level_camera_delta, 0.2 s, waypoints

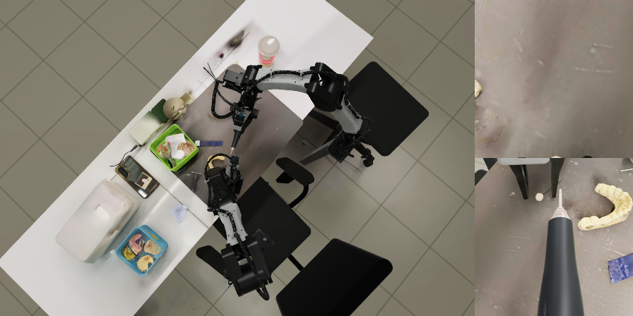R 9 1054 255, -25 60 -76, -95 1 32, 28. L -19 1115 94, 16 83 53, 96 0 -28, 30. Camera 1133, 0 99 14, 100 0 0

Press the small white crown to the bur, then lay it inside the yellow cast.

R500500500500500500472 L500499500500500500497
